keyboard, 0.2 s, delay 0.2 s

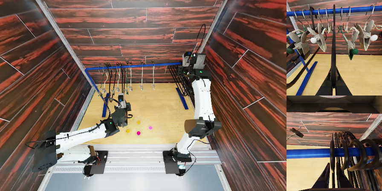R 270 394 553, -7 49 87, 100 0 8, 16. L -142 499 368, -12 2 99, 99 4 12, 3. Camera 796, 0 79 62, 100 0 0

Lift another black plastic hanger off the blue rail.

R> r12 s10 i1 L> r15 i1 l1 x3
